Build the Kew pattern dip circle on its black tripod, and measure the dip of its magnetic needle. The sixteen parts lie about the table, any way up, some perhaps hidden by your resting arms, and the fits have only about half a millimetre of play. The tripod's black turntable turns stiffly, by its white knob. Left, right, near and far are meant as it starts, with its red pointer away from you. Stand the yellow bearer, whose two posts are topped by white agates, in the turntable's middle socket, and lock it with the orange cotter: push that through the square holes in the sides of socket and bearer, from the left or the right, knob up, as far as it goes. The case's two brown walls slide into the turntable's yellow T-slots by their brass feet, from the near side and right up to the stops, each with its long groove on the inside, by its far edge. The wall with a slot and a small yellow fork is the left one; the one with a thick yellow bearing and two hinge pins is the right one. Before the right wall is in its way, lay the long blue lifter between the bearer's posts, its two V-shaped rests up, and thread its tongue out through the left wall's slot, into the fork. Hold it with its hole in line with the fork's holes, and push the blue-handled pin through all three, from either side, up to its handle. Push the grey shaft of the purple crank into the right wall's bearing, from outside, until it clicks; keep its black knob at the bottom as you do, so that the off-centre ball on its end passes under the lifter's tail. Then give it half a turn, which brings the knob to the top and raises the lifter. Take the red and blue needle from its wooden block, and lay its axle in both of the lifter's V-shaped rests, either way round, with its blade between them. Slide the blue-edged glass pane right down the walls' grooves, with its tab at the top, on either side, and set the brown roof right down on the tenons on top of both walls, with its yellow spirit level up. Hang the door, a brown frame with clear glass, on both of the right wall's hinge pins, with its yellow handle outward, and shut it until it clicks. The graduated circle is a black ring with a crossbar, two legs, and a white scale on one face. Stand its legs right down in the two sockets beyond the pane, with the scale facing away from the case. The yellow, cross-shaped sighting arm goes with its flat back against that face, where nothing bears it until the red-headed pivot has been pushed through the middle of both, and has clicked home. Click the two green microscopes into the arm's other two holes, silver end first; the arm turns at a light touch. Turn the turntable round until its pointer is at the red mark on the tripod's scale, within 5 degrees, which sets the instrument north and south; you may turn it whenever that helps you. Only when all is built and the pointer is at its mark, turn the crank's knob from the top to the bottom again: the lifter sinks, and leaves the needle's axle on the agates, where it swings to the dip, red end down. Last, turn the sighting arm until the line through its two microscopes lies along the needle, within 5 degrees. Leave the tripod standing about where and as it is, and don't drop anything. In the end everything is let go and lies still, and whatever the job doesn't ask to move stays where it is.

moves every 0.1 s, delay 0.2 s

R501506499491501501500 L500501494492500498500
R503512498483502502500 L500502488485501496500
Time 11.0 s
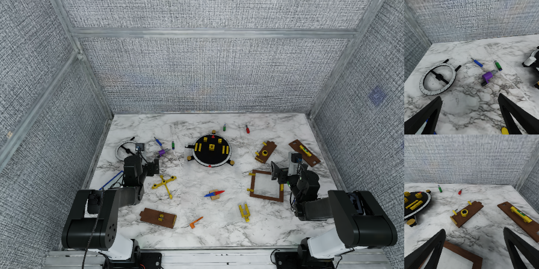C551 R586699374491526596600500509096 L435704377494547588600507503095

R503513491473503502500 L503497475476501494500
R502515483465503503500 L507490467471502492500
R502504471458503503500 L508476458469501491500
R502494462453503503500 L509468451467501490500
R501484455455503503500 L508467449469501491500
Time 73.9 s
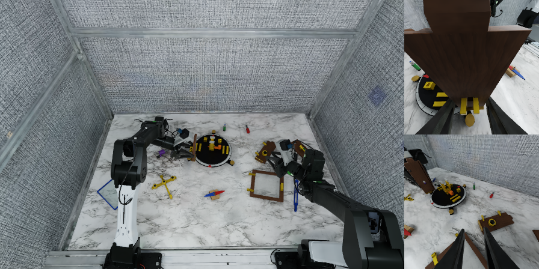C551 R568688374448538577583500556031 L488704386590542493492499400052

L504493503503501493490
L504493503503501493490
L504493503502501493490
L504492503503501493490
L504492503502501494490
L503493503502500496490
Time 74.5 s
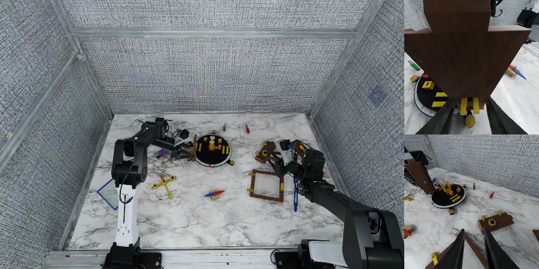C551 R568688374448538577583500556031 L488704386591541492492499400052

L502493503502500497490
L501495502
L500496501
L500497501
L500498500
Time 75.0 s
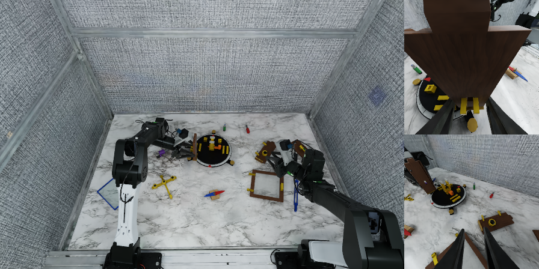C551 R568688374448538577583500556031 L489703386593537492492500400052

hold
hold
L503502498
L506505496
L505505496
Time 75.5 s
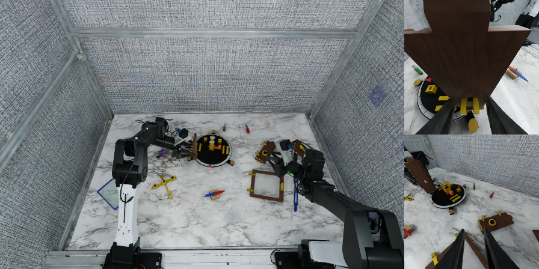C551 R568688374448538577583500556031 L489703387593537493492501400052

L504503496
L503499498
L502499497
L502499497
L501499498
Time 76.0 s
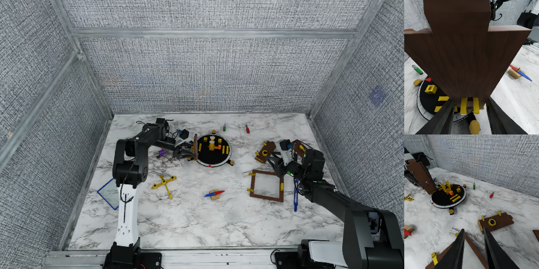C551 R568688374448538577583500556031 L489705387593536493492502400052

L502499498
L501499499
hold
hold
hold
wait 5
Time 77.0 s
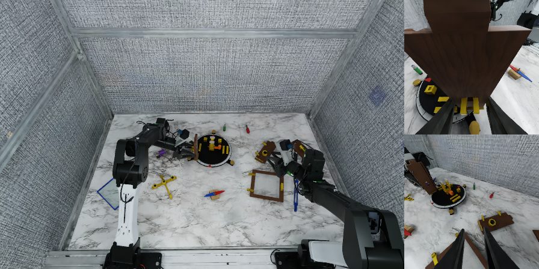C551 R568688374448538577583500556031 L490705387593536493492502400052

hold
L501499500501501501490
L501498502
L501499502
L500502502
L499506501
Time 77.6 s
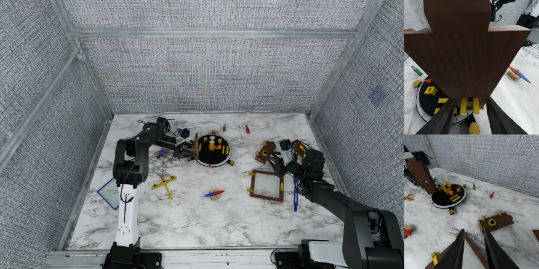C551 R568688374448538577583500556031 L490703387593536493492501400052

L499506502
L499507502
L499508502
L499510501
L499510501
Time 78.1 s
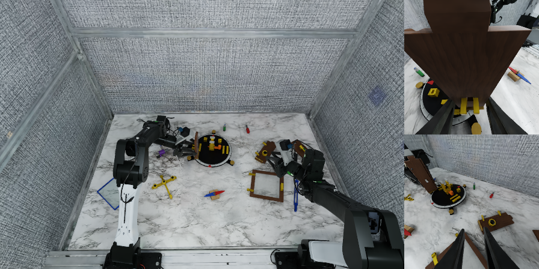C551 R568688374448538577583500556031 L491702388593536493492502400052

L499511500
L499511500
L499510500
L499510500
L500508500
L500504501
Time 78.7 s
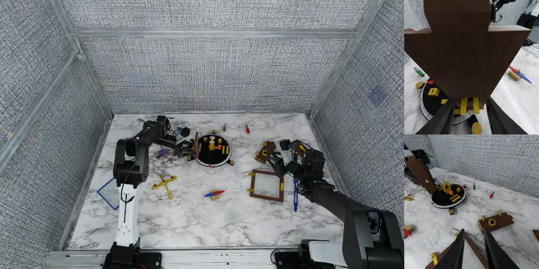C551 R568688374448538577583500556031 L490703388593537493491502400052

L500502501
hold
hold
hold
hold
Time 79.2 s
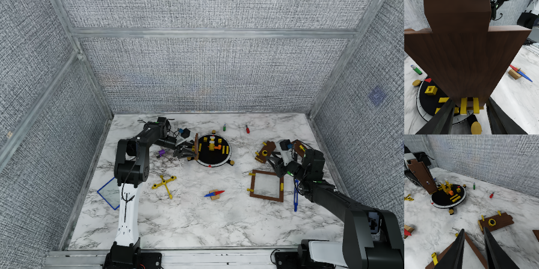C551 R568688374448538577583500556031 L490705388593537492491501400052

L500500500
L500500501
hold
L500500501
L500500502
L501500502
L500501502
hold
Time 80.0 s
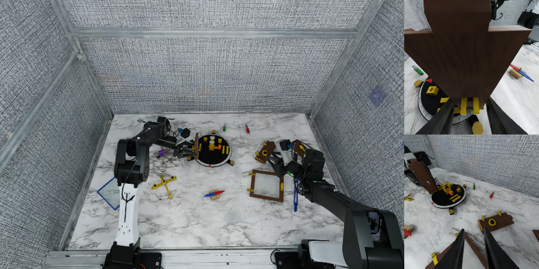C551 R568688374448538577583500556031 L490704389593537493491502400052

L500501501
L500501501
L500501501
L500501501
L500501501
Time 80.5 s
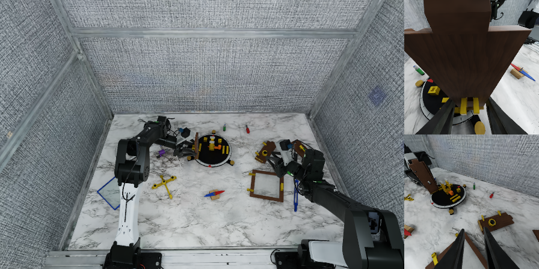C551 R568688374448538577583500556031 L490705389593537493491503400052

hold
L500501500
L500501500
L500501501
hold
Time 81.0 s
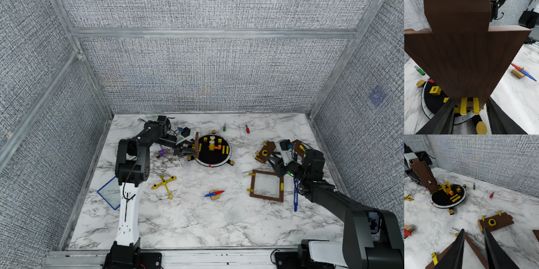C551 R568688374448538577583500556031 L491704390593537493491503400052

L500501501
hold
L500501501
L500501501
L500501502
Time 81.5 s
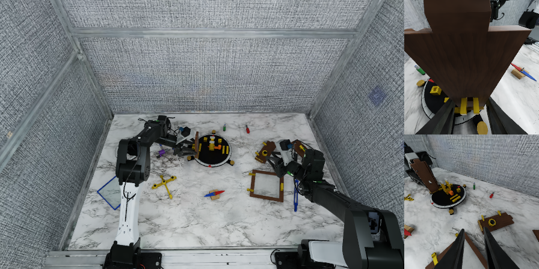C551 R568688374448538577583500556031 L491705391593537493491502400052

L499501503
L498501504
L498501505
L499501505
L499501506
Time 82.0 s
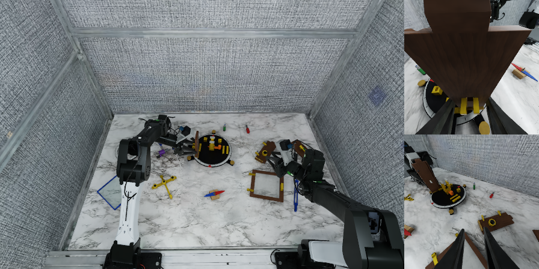C551 R568688374448538577583500556031 L491705392593537493491502400052

L499501507
L499501508
L500501508
L500501507
L499501507
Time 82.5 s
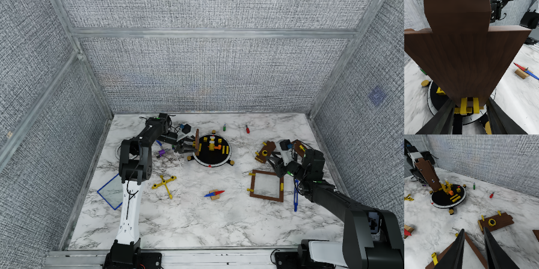C551 R568688374448538577583500556032 L491705395593537492491502400052

L499501508
L499501508
L499501507
L499501506
L499501505
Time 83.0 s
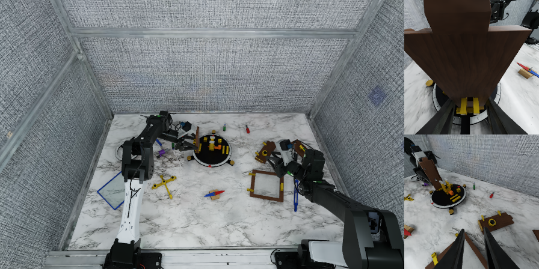C551 R568688374448538577583500556032 L492705398593537492491502400052

L498501504
L498501503
L499501503
L499501502
hold
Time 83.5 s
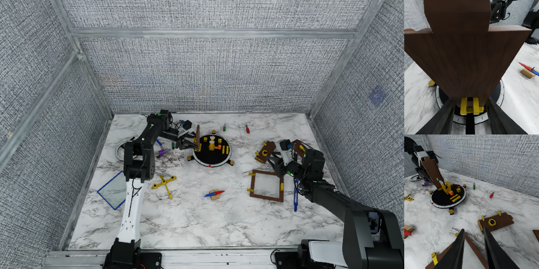C551 R568688374448538577583500556032 L492705400593537492491502400052

L498501500
L498501500
L499501500
L499501499
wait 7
R505510501497499494500 L499511503501499502490
R510521502494498488500 L498521507502499503490
R519528498490495481510 L498520510505499504490
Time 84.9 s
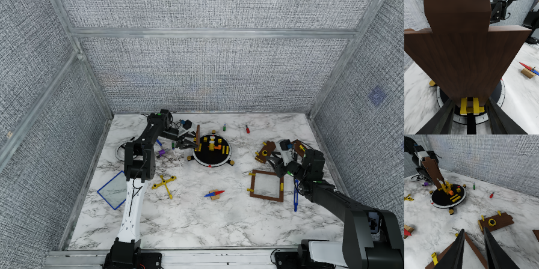C551 R568689374448538576583500556032 L492705400593537492491502400052

R527533492487493477510 L497518512508499505490
R539536482483487471505 L497517513508499505490
R547541474478481467500 L497517514509499505490
R552539469476476469500 L498518511507499505490
R551536464475472473500 L499519508505499505490
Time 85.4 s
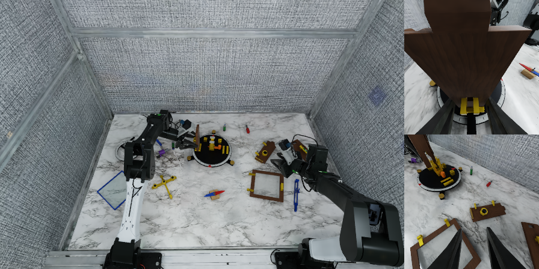C551 R578696375455558568578487562040 L492705401593535492491502400052

R544531460476471481500 L500509503502500503490
R536526459477472487500 L501500499499500502490
R525520460480474493500 L499500499500500503520
R519515463482476497500 L499500500500500503520
R513511467485480500500 L495499498499500503515
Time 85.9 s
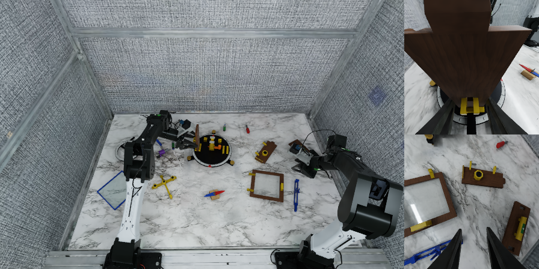C551 R601705370462583542555484582040 L492705401594534493492501400054

R510508470487483502500 L492496496498500502500
R506506472489485504500 L488490495497501502500
R504504475490487505500 L484485496497501501500
R502503478491491505500 L475483499495498506500
R500503480493494504500 L468488498490495512500
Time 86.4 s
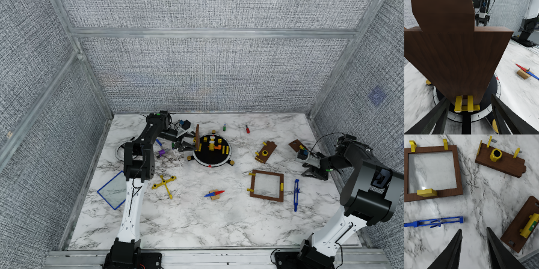C551 R609708365458587525536491593040 L490704399593536491491499400070

R496503481493496503500 L464484485480489521475
R495502484494497503500 L463479474473484528475
R494502486494498503500 L465480469467477533486
R495502487494499503500 L466471478471473536500
R495502487494499503500 L471477488475469537500
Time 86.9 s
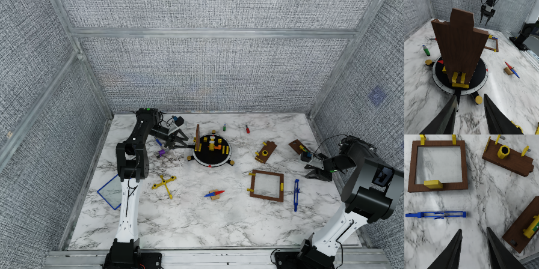C551 R611708363457588521531493595040 L478700394585551489502476403046

R495502487494500503500 L474490492475465537500
R495502489495500503500 L472502497476460536500
R497502492496500502500 L469504503479456535500
R498502494497500502500 L467500510485452534500
R498502496 L464497515490449533500
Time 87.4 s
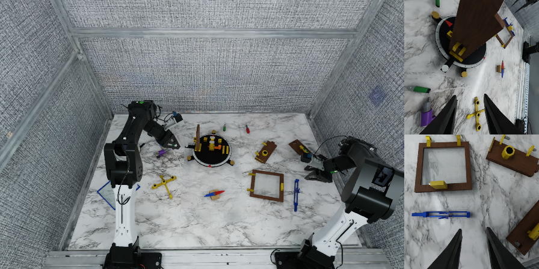C551 R610708360455588518530496595040 L468694386560580492549456424046

R499502498 L463496519495446531500
L463495523500444529500
L464497527504443527500
L464497531509442525500
L467505533511445523500
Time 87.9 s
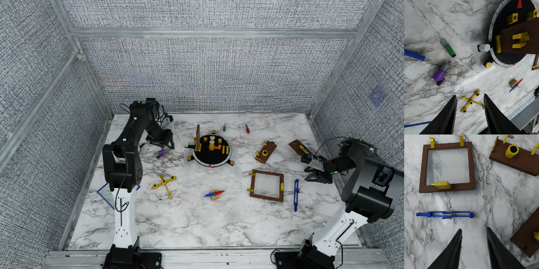C551 R609708359454587516530498595040 L458698387527596499593474473046

L469512533511448521500
L474509533513455518500
L478510531514460515500
L482506534515467512500
L485500537517471510500
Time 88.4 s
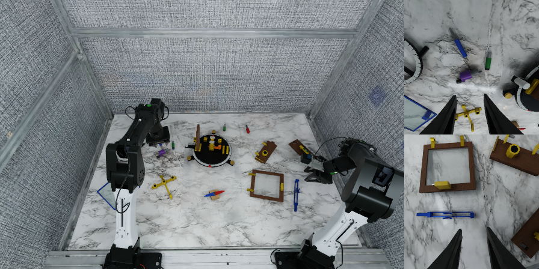C551 R609709359454587516530499595040 L450703394499599510596498528046

L487499536516476509500
L488499535515479508500
L489499530513482507500
L490500525511484506500
L491500521510487504500
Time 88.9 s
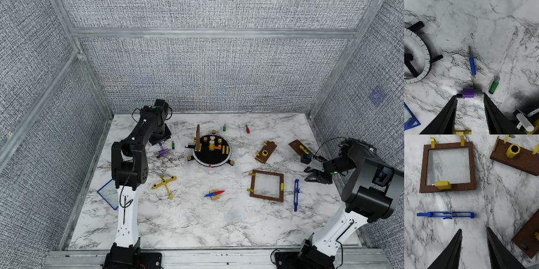C551 R609709359454587516530499595040 L447708402485597517584503554046

L493499518509490503500
L494495517508492503500
L494495515507494503500
L494495514507495503500
L494494512506496503500
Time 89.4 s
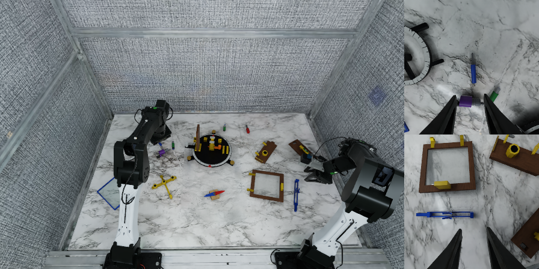C551 R609709359454587516530499595040 L446710405482597519578503562046

L495494512506496503500
L495493511506496503500
L496494511506497503500
L497496508504498502500
L498497506503498501500
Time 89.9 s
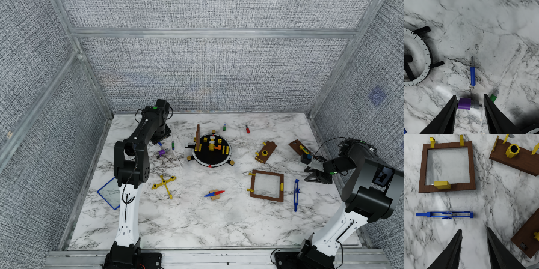C551 R609709359454587516530498595040 L445710406481596520577502564046

L499498503
hold
hold
L500501498
L501501498
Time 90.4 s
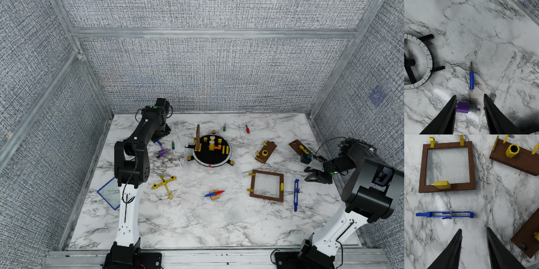C551 R609709359454587516530498595040 L444708408478595524576501566046

L501501498
hold
L500501498
L500501499
L501501499
L501501499
L500501499
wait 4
R492510500499500502500 L501514496498500500500
R483520499499499504500 L501528493496500500500
R482527499498499503500 L501535494496499500500
R484527501 L502534499
R491522505 L502527504501500500500
R495519507 L503522506502501500500
R501512509503501498500 L503510510504501500500
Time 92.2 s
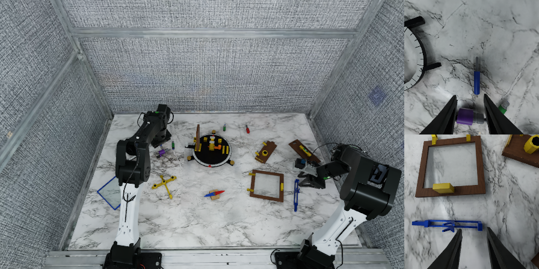C551 R604717357450586512529503596040 L444718406478596518575505566046

R505506511503501497500 L504501514506501499500
R504501509503500498500 L504499511505500499500
R503500507 L503499509503500500500
R502500506 L503500506
R502500506 L503499506
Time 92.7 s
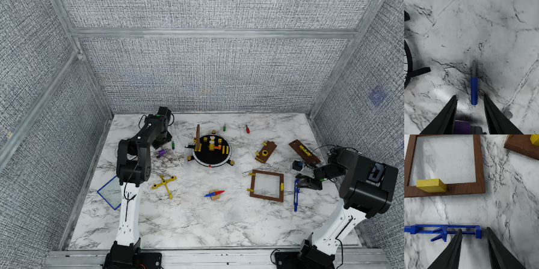C551 R604721358451586514529501596040 L444722408478595521575503566046

R502500506 L503498504
R502500506 L502498504
R502500505 L502498503
R502500504 L502498503
R502500503 L501498502
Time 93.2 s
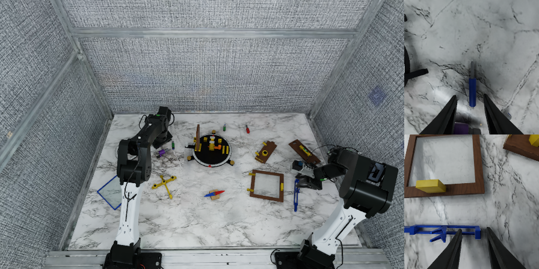C551 R604721358451586514529501596040 L445722409478595521575502566046

R502500502 L500499502
hold
hold
hold
hold
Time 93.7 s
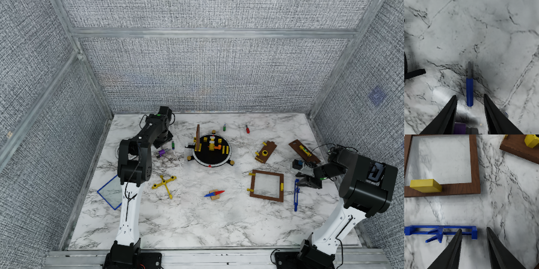C551 R605721360452586516529499596040 L445722409478595522576502566046

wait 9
R500499498 L500499500501500499460
R499499498 L500500500501500500460
R499499498499500500460 L496488502502499499475
R499499498499500500460 L491476503503498499491
R501495501501500499480 L491474501502499499491
R501493503502500499493 L493472499502499499491
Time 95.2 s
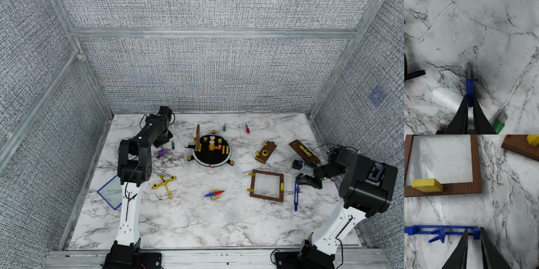C551 R605721359452587515529500596014 L445721410478595523575502566010

R501489501501500499493 L495470495500499500491
R499485500501500500493 L497466493
R498479499500500501493 L507448509508506496491
R496472498 L514436522517512492491
R496463498497505500493 L520435510523525488491
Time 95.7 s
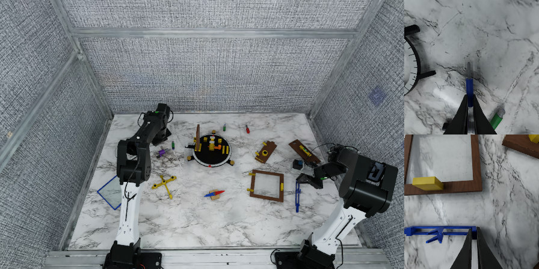C551 R605720358453588513529502596008 L444717410478595522575502566010

R497456498494510497493 L523437494527536486491
R484450512489522491493 L522442476531544488491
R471447524484532486493 L523443478538548490491
R453456537484541483493 L525445478544550495491
R445467544485548481493 L528445476548550498491
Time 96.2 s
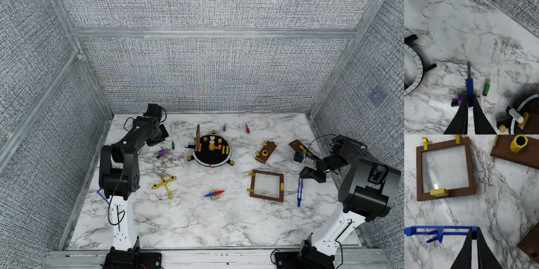C551 R604709361461592511538505592008 L447705401499591541589482541010

R441473548494554484493 L528447472548546502491
R440475554502557486493 L526448470548543504491
R438477551510559491493 L523453472544536506491
R435475551516559495493 L520458473541532506491
R435477544520554501493 L518462478536526506491
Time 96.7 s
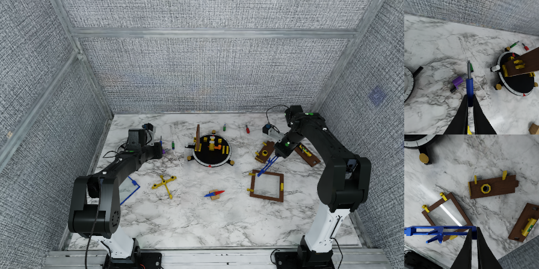C551 R577695380490598515576498565008 L451698384529569567596475485010

R436477542522549505493 L516466479532523506491
R444482535522543509493 L514468482528519505491
R450484532522537511493 L512471483525517504491
R459487527520531512493 L511474485522514504491
R462487526519526512493 L512477485519513503491
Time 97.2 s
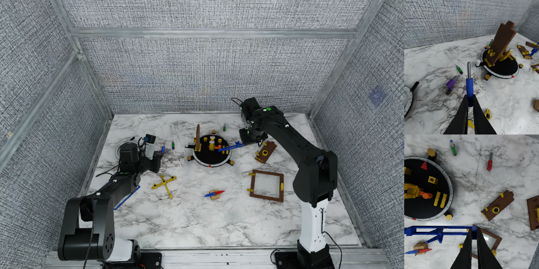C551 R549689391505594534598489517008 L454694375543550575590489457010

R469497521515520510493 L511484488515511503491
R474507516511514508493 L510489491511509502491
R483512513509509506493 L507490493509507502491
R490513512507506505493 L507489494508506501491
R493503511506504505493 L506489495508505500491
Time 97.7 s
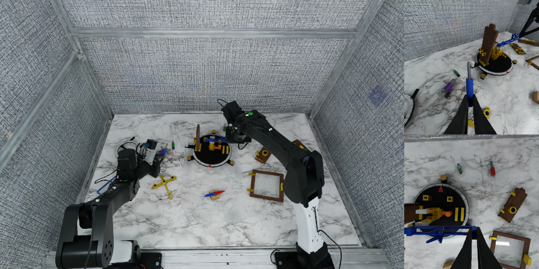C551 R536690394508589544600496492008 L456693372547544576586497449010

R492491510507502505493 L506489495507505500491
R493490508506501504493 L506489495507505500491
R493491509506501504493 L506488496507505500491
R493491509506501504493 L506489496506505500491
R494491509506501504493 L504490498505503500491
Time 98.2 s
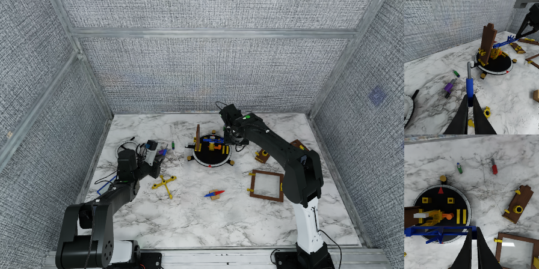C551 R535692395507589545599497489008 L456693371548543576585499447010

R494491509506501504493 L502494499503502500491
R494491509506500504493
R494491508505500503493
R496493505504500502493
R498494503503500501493 L499502500
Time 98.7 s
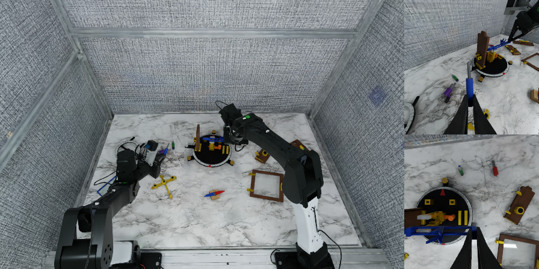C551 R534692396506588546599499489008 L457690371551539577583502444010

R499495501
R501496500
R501496499
R501496499
R501495499
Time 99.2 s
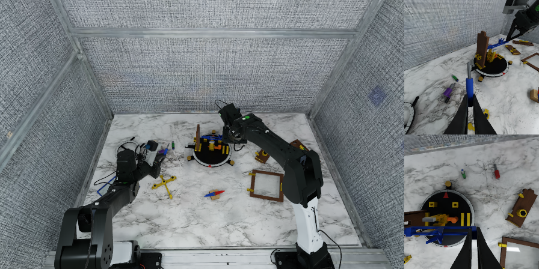C551 R533691397505587549599500489008 L457690371551539577583502444010

R501496499
R501497499
hold
hold
R500502499
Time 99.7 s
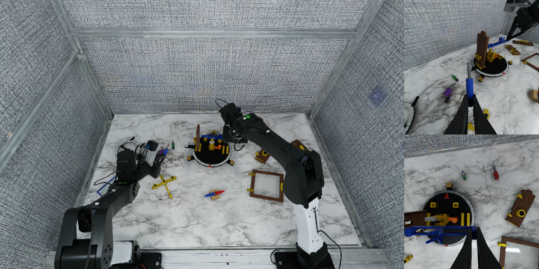C551 R533690397505587550599501488008 L457690371551539577583502444010

R500502499
R500502499
R500502499
R500502499
R500502499
R501502499
R501502500
R500500500
R498499501499501499493
R498500502
R497500504499502499493
R497505504
R496509504
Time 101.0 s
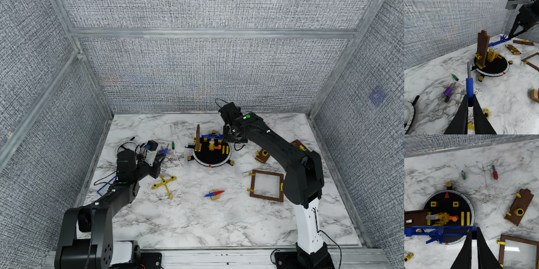C551 R533688397505587549599500488008 L457691370551539577583501444010

R497516503
R497519503498500498493
R498518504
R498517504
R498516505
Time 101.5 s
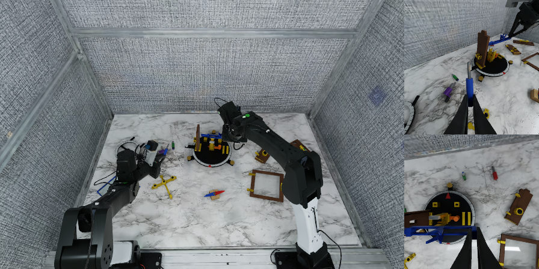C551 R533688397506587549599500487008 L457691370551539577583501444010

R497515505
R497515505
R497515505
R498514504
R499509502
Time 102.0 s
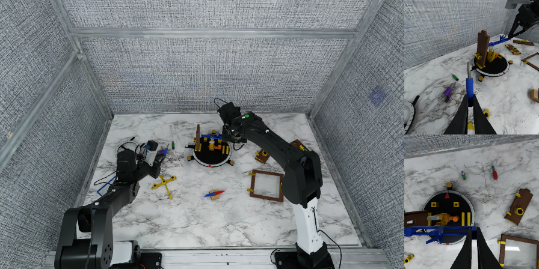C551 R533689397507587549599500487008 L457691370551539577583501444010

R499503501
R499498501
R499498501
hold
R500498500
